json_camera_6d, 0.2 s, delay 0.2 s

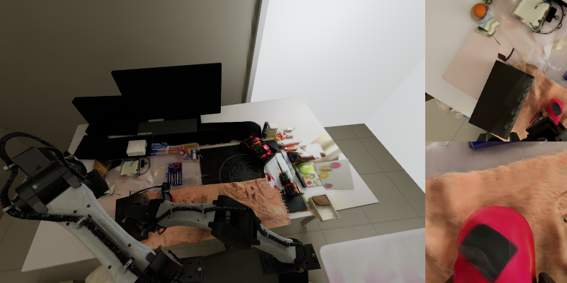R -189 285 765, -4 16 99, 100 5 3, 57. L -350 147 535, -28 28 92, 78 -50 38, 17. Camera 804, -2 -62 -79
{"right": {"position": [-0.189, 0.285, 0.765], "rotation": [0.046, -0.985, 0.165, 0.998, 0.053, 0.033], "gripper": 0.057}, "left": {"position": [-0.350, 0.147, 0.535], "rotation": [-0.568, -0.819, 0.076, 0.775, -0.502, 0.383], "gripper": 0.017}}

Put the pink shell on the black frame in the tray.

{"right": {"position": [-0.106, 0.181, 0.739], "rotation": [-0.050, -0.978, 0.200, 0.985, -0.015, 0.175], "gripper": 0.045}, "left": {"position": [-0.311, 0.132, 0.557], "rotation": [-0.470, -0.875, 0.113, 0.853, -0.419, 0.311], "gripper": 0.016}}
